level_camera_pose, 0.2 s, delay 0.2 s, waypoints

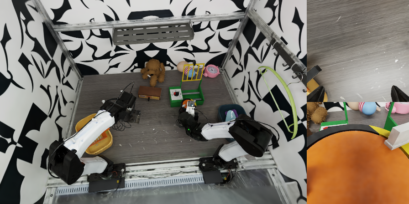R 189 852 497, 5 46 89, 100 3 -7, 62. L -145 769 421, 6 91 41, 99 0 -15, 85. Camera 940, -2 83 56, 100 2 0
R547713374505546589600503493062 L464692355506591541599500485085

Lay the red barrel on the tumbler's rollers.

R550700379507562578594522474021 L463692355507591541599500485086
